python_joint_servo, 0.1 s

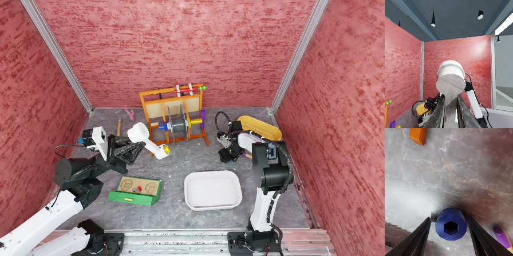R joints 5 111 68 -35 -8 -23, 384 -247 16, 20 14 -97, 50 -87 -2, 66. L joints -32 50 38 51 39 -27, 172 75 456, 19 -86 48, -98 -20 2, 18. Camera -131 -60 883, 63 -1 -77, -1 -100 0
right.servo_j([0.093, 1.929, 1.191, -0.612, -0.134, -0.409])
right.gripper.move(0.066)
left.servo_j([-0.564, 0.876, 0.658, 0.885, 0.681, -0.474])
left.gripper.move(0.018)

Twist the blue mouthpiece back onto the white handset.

right.servo_j([0.093, 1.929, 1.192, -0.613, -0.134, -0.410])
right.gripper.move(0.064)
left.gripper.move(0.003)
